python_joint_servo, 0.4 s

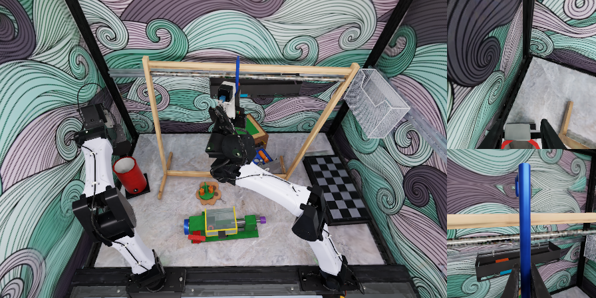R joints 58 124 126 58 66 -58, 384 28 533, 89 -31 34, -33 -94 1, 9. L joints 24 102 102 -42 0 1, 457 502 290, 69 29 -66, 38 -92 -1, 39. Camera -128 68 888, 65 0 -76, -1 -100 0
right.servo_j([1.008, 2.172, 2.195, 1.016, 1.160, -1.010])
right.gripper.move(0.009)
left.servo_j([0.418, 1.776, 1.785, -0.731, 0.006, 0.022])
left.gripper.move(0.039)

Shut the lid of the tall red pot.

right.servo_j([1.008, 2.166, 2.189, 1.018, 1.163, -1.004])
right.gripper.move(0.000)
left.servo_j([0.425, 1.769, 1.787, -0.710, 0.020, 0.022])
left.gripper.move(0.034)
